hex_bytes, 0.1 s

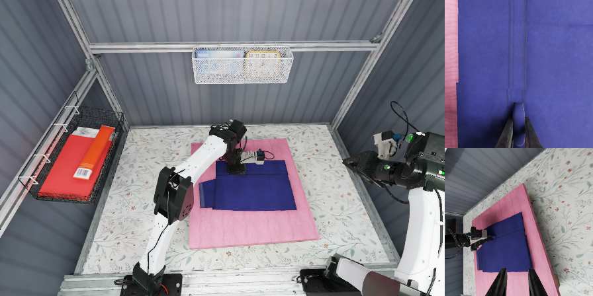R 386 546 381, -34 66 67, 80 57 -16, 23. L 84 756 490, 41 91 1, 1 0 -100, 12. Camera 882, 0 78 63, 100 0 0

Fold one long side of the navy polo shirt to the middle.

800800800800800800C0C7E779675388E8047C3FFF
